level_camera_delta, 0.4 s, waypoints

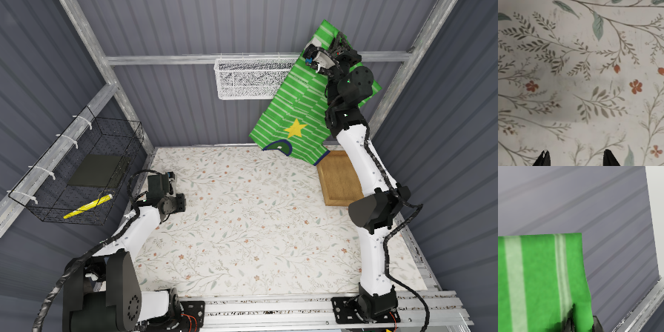R 254 214 653, 4 -58 81, 37 -75 -55, 12. L -287 705 404, -5 82 57, 99 -1 10, 37. Camera 794, -1 77 64, 100 1 0

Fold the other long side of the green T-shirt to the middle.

R500500500500500500488 L500500500500500500501
